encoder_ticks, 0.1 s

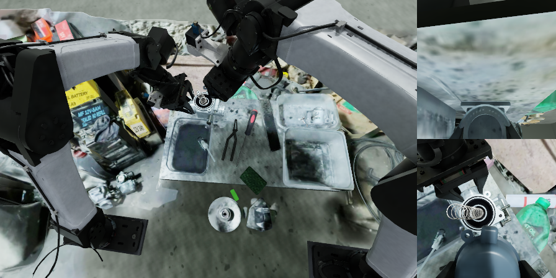R joints 42 122 118 -63 -8 -17, 362 40 164, 20 37 -91, 86 -51 -1, 58. L joints -14 121 86 -51 32 -101, 376 130 34, -5 -52 -85, 100 -8 -1, 34. Camera 57 3 562, 38 11 -92, 12 -99 -7
2522,3434,3393,1330,1956,1860,58,1894,3421,3024,1472,2407,903,34

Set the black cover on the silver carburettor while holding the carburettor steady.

2545,3472,3459,1303,1978,1899,17,1894,3421,3024,1472,2407,903,29
